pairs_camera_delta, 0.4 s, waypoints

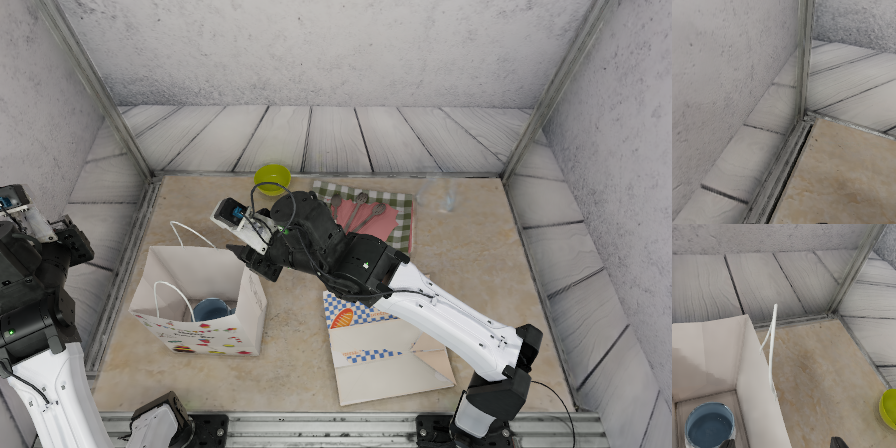R -160 20 643, -81 -14 57, 38 -87 33, 43. L -467 2 647, -39 -53 76, 91 -33 24, 26. Camera 959, 1 -57 -82

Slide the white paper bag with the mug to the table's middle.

done
